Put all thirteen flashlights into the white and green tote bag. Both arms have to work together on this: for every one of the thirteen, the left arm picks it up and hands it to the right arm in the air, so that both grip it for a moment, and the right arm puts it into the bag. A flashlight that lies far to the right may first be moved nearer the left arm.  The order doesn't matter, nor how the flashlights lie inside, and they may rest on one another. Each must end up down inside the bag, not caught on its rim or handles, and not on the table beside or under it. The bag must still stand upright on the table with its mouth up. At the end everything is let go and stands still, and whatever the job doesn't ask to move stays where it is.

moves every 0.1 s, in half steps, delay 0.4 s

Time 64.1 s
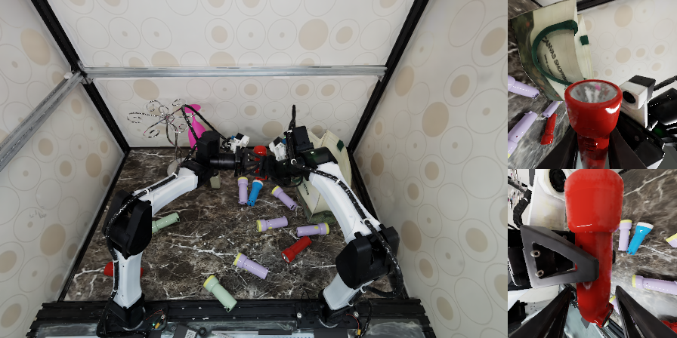C550 R505653372433568529573568510062 L510649383599513505513402485035

R498508506500500500477
R496502504500498500482
R496502504500498500482
R498502502500498500482
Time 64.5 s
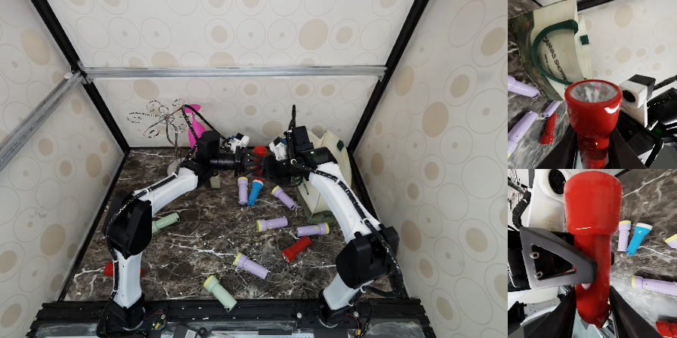C550 R506653372433568529573567510041 L510649383599513505513402485035

hold
L504498498
L504498498
L504498498
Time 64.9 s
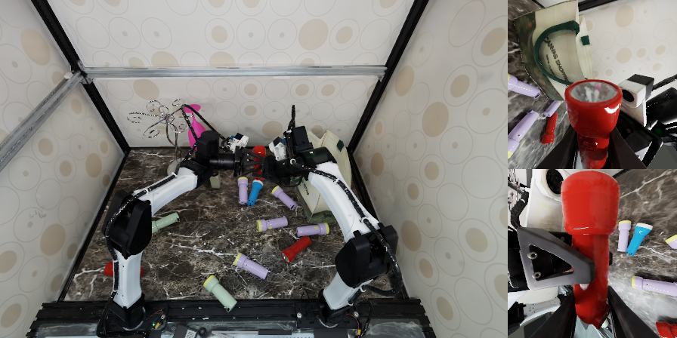C550 R505654373433568529573567510039 L510649383599513505514402485035

L504498498
L504498498
L504498498
L504498498
L504498496
L502498496
L502498498
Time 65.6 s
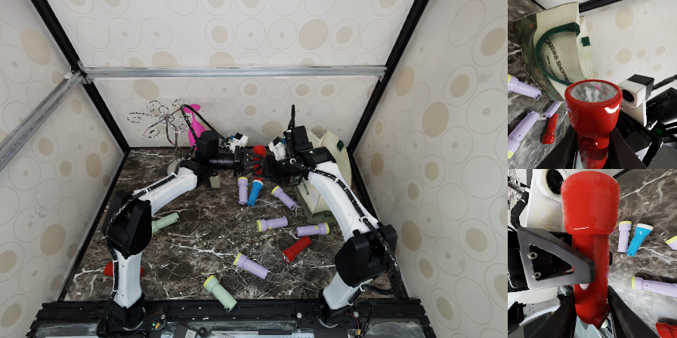C550 R505654373433568529573567511039 L509649384599513506514402485035

L502498498
L502498498
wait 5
L502500498500502500516
L502500498500502500516
L502500498500502500513
R500494502 L492504507
R500494502 L490504507
R500494502 L492504507
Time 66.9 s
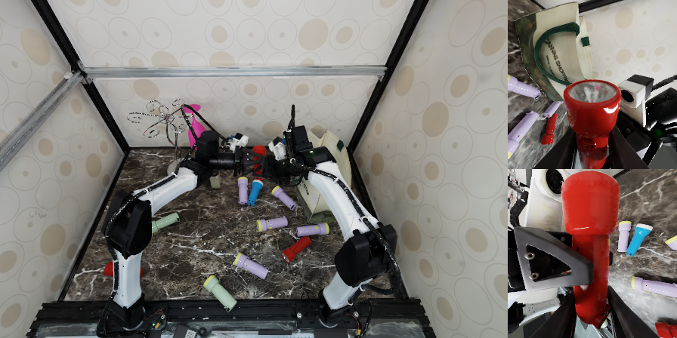C550 R505654373433569528573567510039 L510649383599513505513402485044

R511484507502502498490 L466502504500498502518
R523472512504504494490 L442498504500498502518
R544454521505506488490 L419502496502498506509
R562440524507506481490 L403504489505496512500
R572446523505508480490 L404512473509498519500
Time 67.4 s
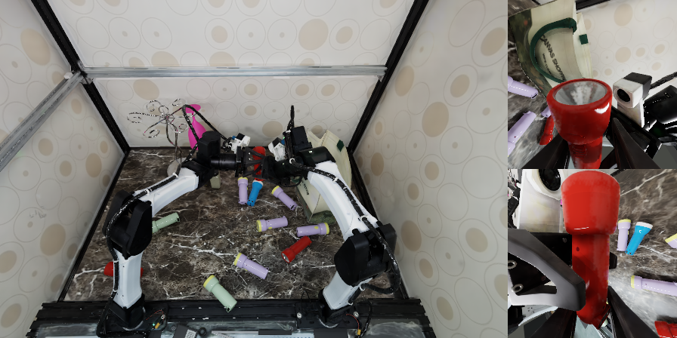C550 R505655372433569527574567510039 L511649382599512504513402485055

R569462515500508478490 L411522460512500527500
R565484508496506478490 L416538450512502533500
R561492506494504478490 L416554448511502539500
R563496508496506478490 L414564444509504541500
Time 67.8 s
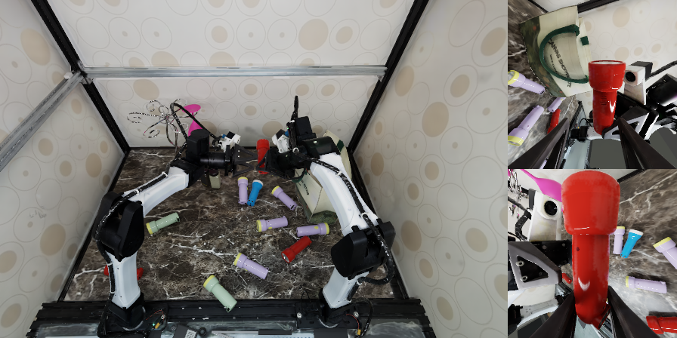C550 R510647377438572531577563511039 L500647382599514505514403482068

R563496510499506480490 L410568444507504544500
R565498510499506480490 L408566444509504543500
R565500512501506480490 L408558442511504543500
R563504514501506480490 L408550440513506543500
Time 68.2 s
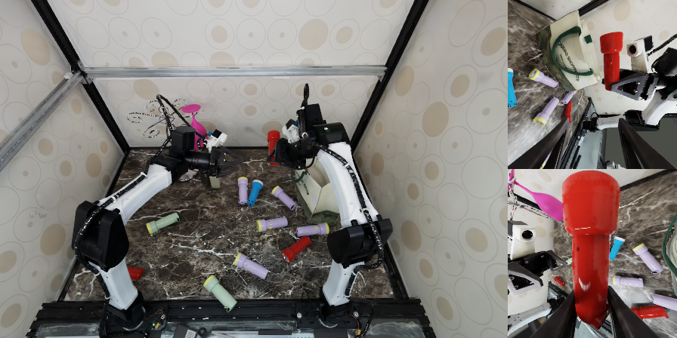C550 R519643380446577534583555509039 L489646377597524506525408471068

R561508514501506480490 L408544438515506545500
R561510516503506480490 L406544438513508545500
R561512516503506480490 L406544438513510545500
R563512518503506480490 L404548441511512547500
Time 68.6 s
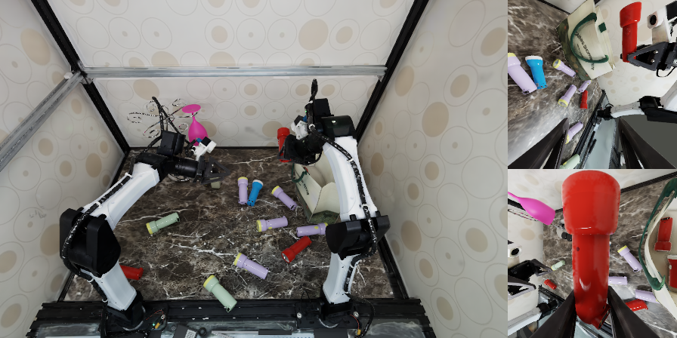C550 R527643383454582535588547507039 L477652371592540505539415464068

R562510520505506480490 L404552441511514547500
R562510522505508480490 L404558445511516549500
R562510520505508482490 L402562447512516551500
R562510522505508482490 L402570453508518554500
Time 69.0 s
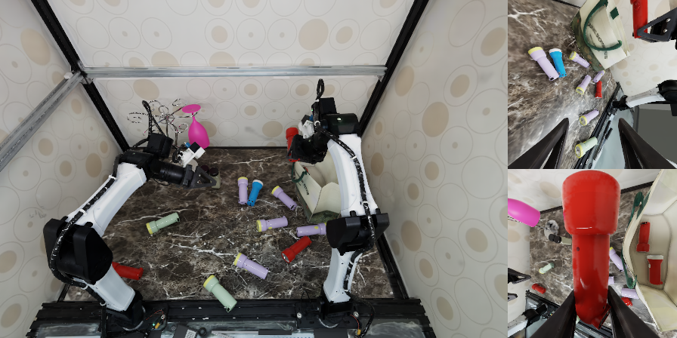C550 R535645385463586536592538505039 L465656365584554507551427454068

R564510524507508481490 L403578455506520556500
R562510526507506479490 L405586462502522556500
R562510528507506479490 L407590466500522556500
R562514530507508479490 L410592470500524556500
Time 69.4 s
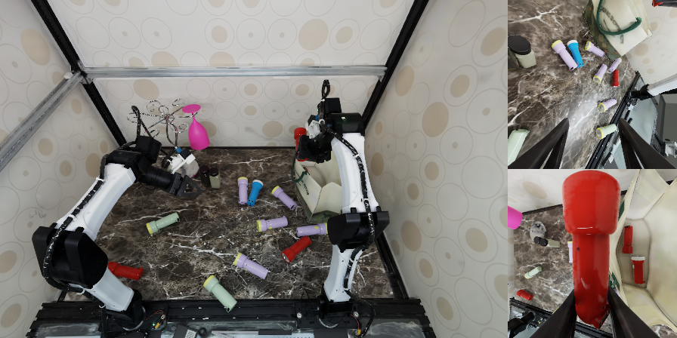C550 R543648388472588538596529502039 L453660361572568510560445443068

R562512532509508481490 L410594474498524554500
R564508532511508481490 L410596480496524554500
R564510530509508481490 L411596486496524554500
R548506523507506485490 L431578485493518543500
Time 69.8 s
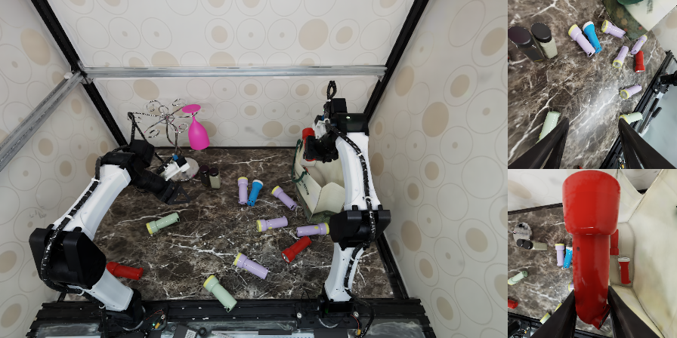C550 R551650390481590539598520501039 L442668360556582512565465433068

R544508523505506486490 L435576482491518541500
R542510521505506488490 L437570482489516539500
R544512521505506488490 L436570480489514537500
R537508517505506492490 L446562476484510529500
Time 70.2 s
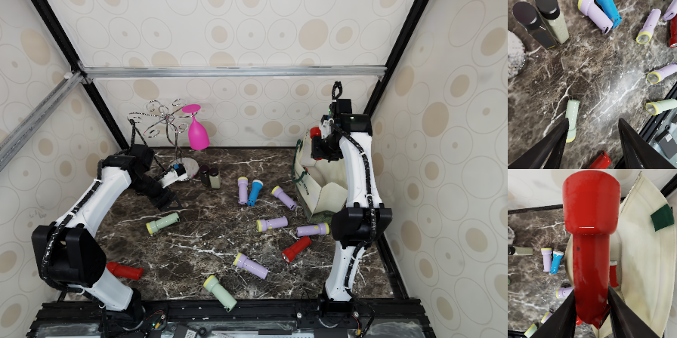C550 R559652394490590542599512498039 L432678361538591513563484424068

R533504516505506492490 L450556473484508527500
R529502516505506492490 L454550473484508525500
R529504516505506492490 L456552471484508523500
R529504514504506494490 L460550469481506521500
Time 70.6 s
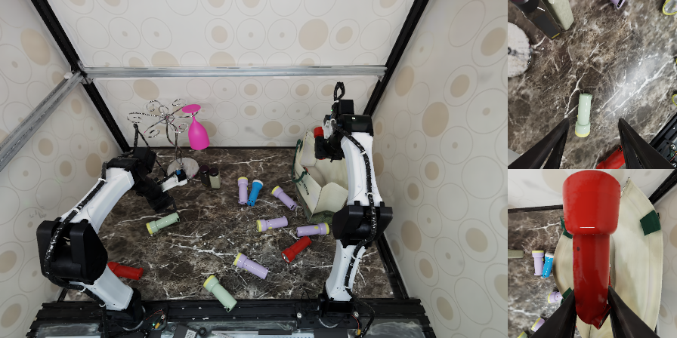C550 R563654396494590543600507498039 L426684363526596514559495419068

R529506512504506494490 L462550469481506519500
R527504512504506494490 L462548469481504519500
R527504512504506494490 L462548467481504519500
R525502512504506496490 L463546464481504519500
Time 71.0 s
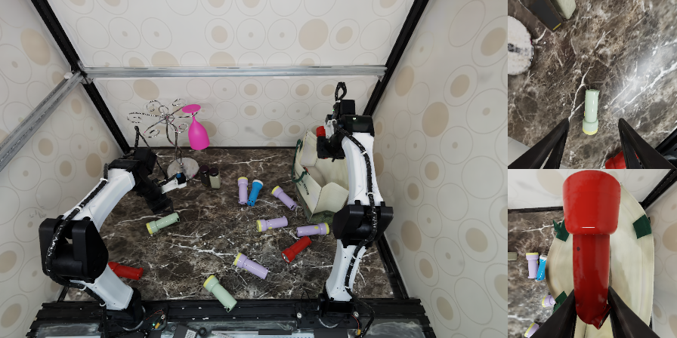C550 R565654397498590544600504497039 L423687364519597514556501417068

R523502510504506496490 L467542464481502515500
R521502511504506498490 L471538464479500513500
R517502509504504498490 L475534464479500511500
R517502507 L477534461479500510500
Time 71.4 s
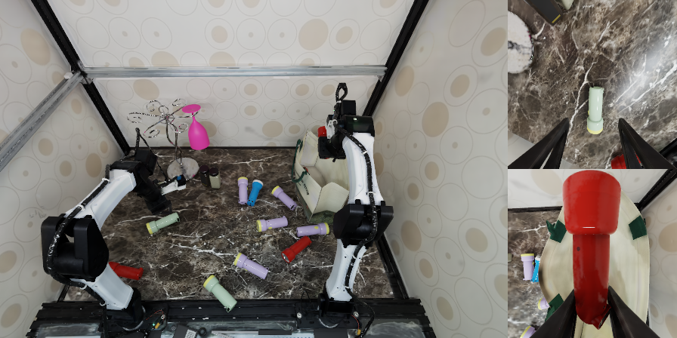C550 R567655397500590544600502497039 L421689365515598515553505415068

R515502507 L477530461481500509500
R515498507502506500490 L479530461481498509500
R512496505 L482526465480498507500
R508498503 L488518473484500505500
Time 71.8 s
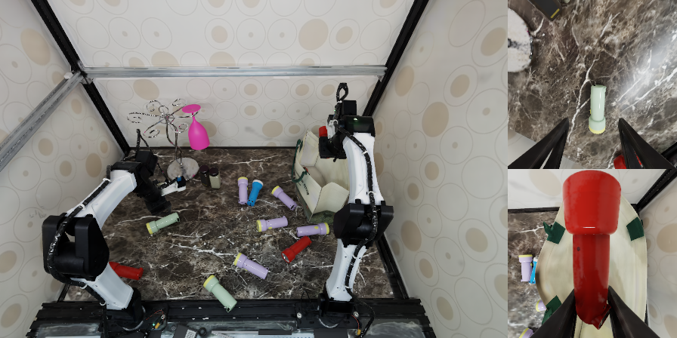C550 R568655398500590545600501497039 L420690365512598515552506415068

R504494504 L493510482490500503500
R500492504 L497502488
R500492502 L500500494
R500496500
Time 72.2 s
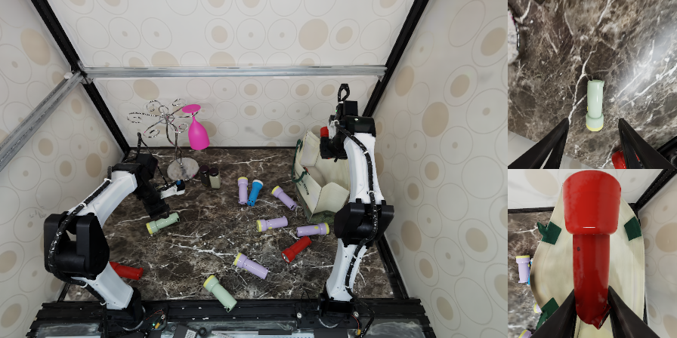C550 R570656398501590544600501496039 L418693363509599509552503415068

hold
L502496502
L502496502
hold
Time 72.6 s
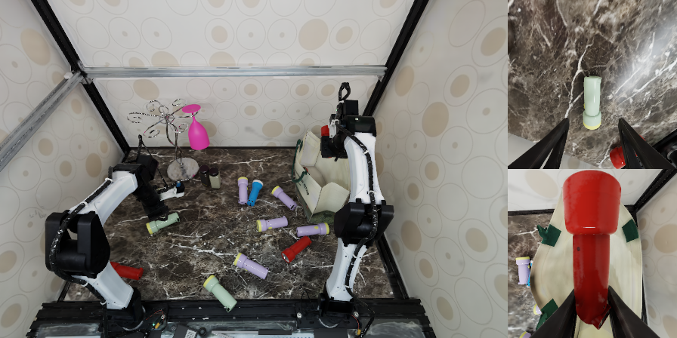C550 R570655399502589545600501495039 L417694361508599506552501415068

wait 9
R502524500498498496490 L498522502
R504548502496496494490 L494544500
R506570504493494492490 L494570500
R507562508499494490490 L494580506
R507548516507492487490 L499582516
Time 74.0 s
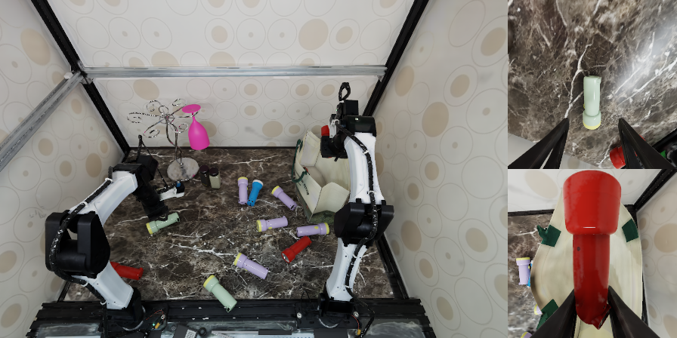C550 R570655399502589545600501494039 L417694361508599506552501415068

R507540518509492487490 L503586520
R507538520511490487490 L505576520
R506538522509490487490 L505566518
R506544522507490487490 L503542516
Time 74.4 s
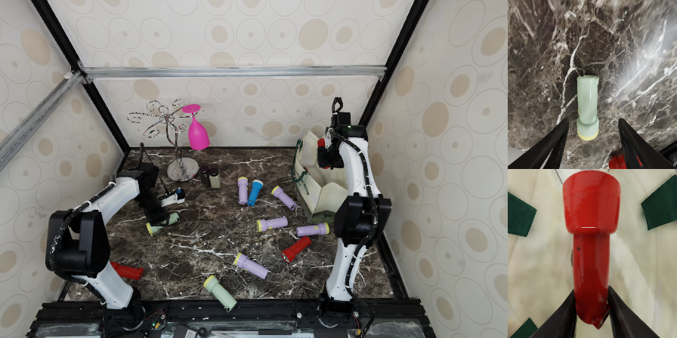C550 R571671398503594535600498495039 L416703359508600504553500415068

R506548526505490488490 L503526512
R506562526503492488490 L503518508
R506576526499492488490 L502516502
R504588526493492488490 L502518500498500500495
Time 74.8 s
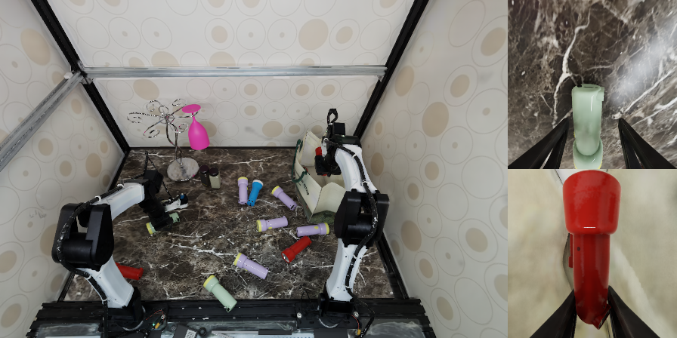C550 R573682399506594534600494498039 L416713360508600505553500415068

R502592526493490488490 L502518498498500500495
R500590526493490488490 L502516496498500500491
R500586526493490488490 L502510496498500500493
R500582526493490490490 L500504500500500500488
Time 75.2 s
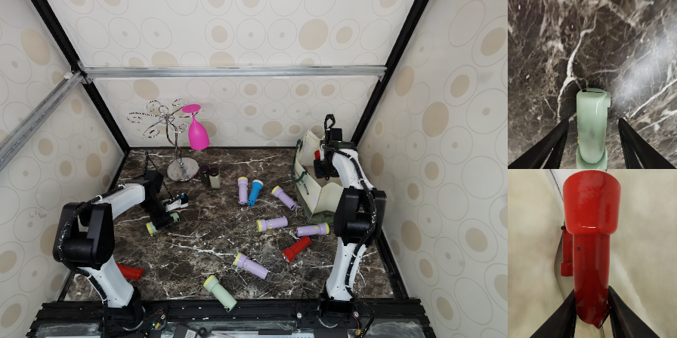C550 R574690402510593534599489500039 L416714362508599508553502415067

R500580526493490490490 L500500502500500500491
R500564524495490490490 L500500500500500500468
R498548524499490490490 L500500500500500500472
R496522522502492494490 L500470498500500500486
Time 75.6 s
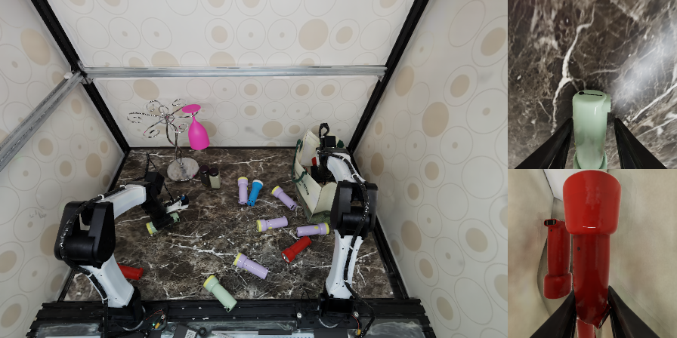C550 R576704406513594530599485503039 L416716361508599507553501415055

R493504519504494496490 L498440496500500500486
R493498515504494496490 L498434500500500500486
R493498511504494496490 L506410506506498496490
R492500507502494496490 L515396507509494491490
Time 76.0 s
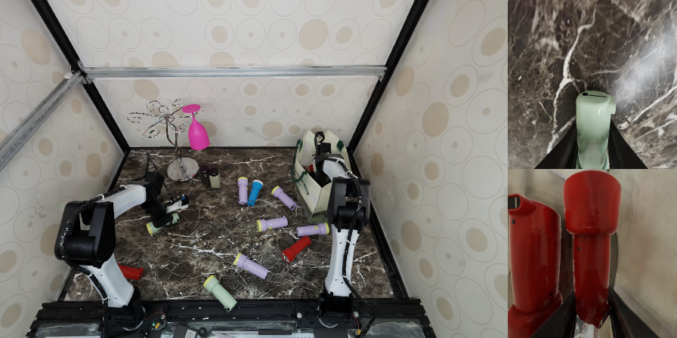C550 R576716407515596526598483506039 L416716361508599507553501415035

R492500507 L522384504509492487490
R492502503 L520408503507494487490
R496502502500498500514 L534416504507490481490
R500502502500500500511 L548420501506486474490
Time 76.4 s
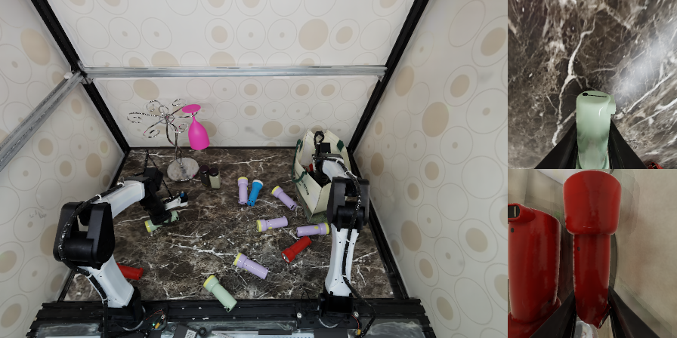C550 R577716409516595527598482507039 L416710362508599505553500415035

R502502500500500500509 L552418504508484471490
R502504498 L561406512514482467490
R502506496 L565400516513480463490
R502506494 L561408516514482465490
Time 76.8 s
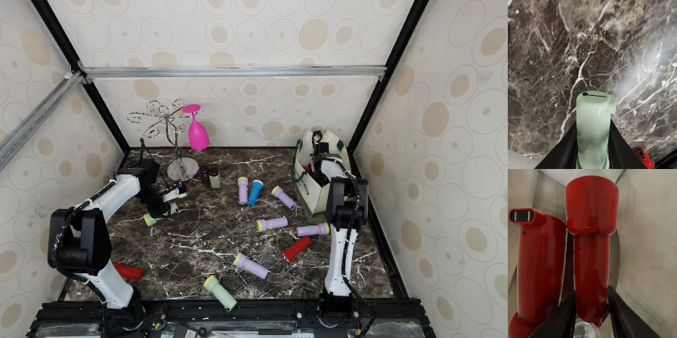C550 R576716409516595528598481509045 L420699363514599508556499417035

R499472488498504504500 L569400517513480461490
R495440482500506506500 L575392517511476457490
R490396475503508510500 L586380520513476451490
R486354469507510514500 L590372522512474447490
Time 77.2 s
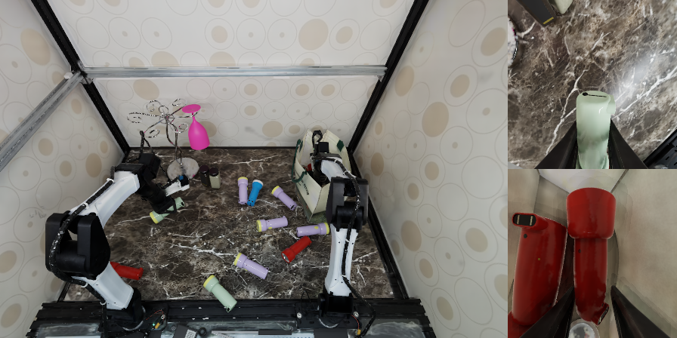C550 R576715410516594529598480509050 L427691364526596512562493422035

R481322463511512517500 L590370522512476445490
R484356469511508515500 L566394520513482457490
R479368457507508516500 L566392524513482455490
R476382442499510518500 L570388525513482453490
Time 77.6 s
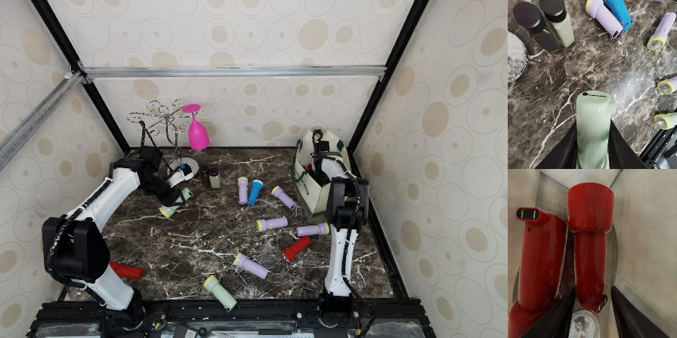C550 R575712408516595526598481508050 L438681367541590517568483429035

R471372430497512520500 L584374530512480447490
R471364428501510518500 L568388523515486457490
R471368426503510518500 L541406517516492469490
R473388428503508516500 L517424513517496479490
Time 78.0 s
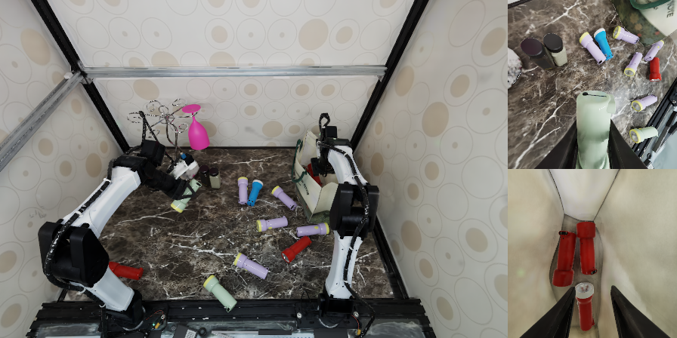C550 R574690406513594533599485504050 L448672368555581521571469436035

R476422440499506514500 L509434511517498485490
R476438446497506512500 L507436510519500489490
R477444453499504512500 L507438510519500491490
R477444455501504510500 L505444508519500491490
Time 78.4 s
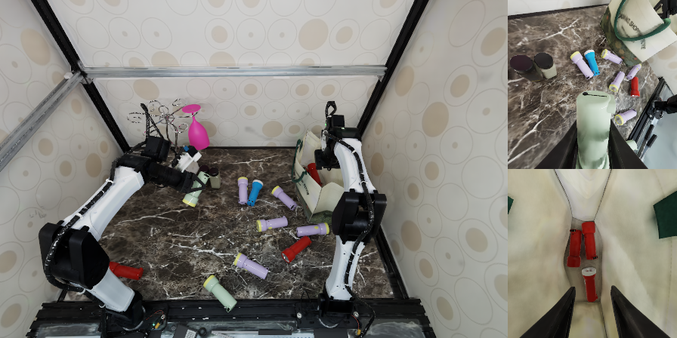C550 R572673400509594534600491499050 L456665371565572524570457442035

R477446459503504510500 L502462504514500493490
R479444461503504510500 L502486502506500498490
R482446465505504510500 L500504504
R484450467505502508500 L500510504
